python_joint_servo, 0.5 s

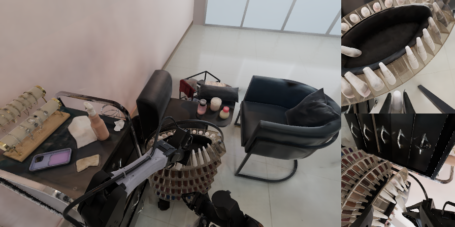R joints 39 21 18 -29 -10 -107, 157 -66 408, 54 67 -52, 18 51 84, 59. L joints -40 104 80 -34 -3 -10, 360 -64 402, 45 -31 -84, -50 -86 5, 13. Camera -58 2 1111, 70 -2 -71, -5 -100 -2
right.servo_j([0.674, 0.363, 0.313, -0.510, -0.180, -1.863])
right.gripper.move(0.059)
left.servo_j([-0.705, 1.822, 1.404, -0.588, -0.047, -0.176])
left.gripper.move(0.013)

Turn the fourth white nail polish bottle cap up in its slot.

right.servo_j([0.636, 0.166, 0.298, -0.715, -0.214, -1.878])
right.gripper.move(0.060)
left.servo_j([-0.893, 2.032, 1.352, -0.140, -0.702, -0.703])
left.gripper.move(0.005)
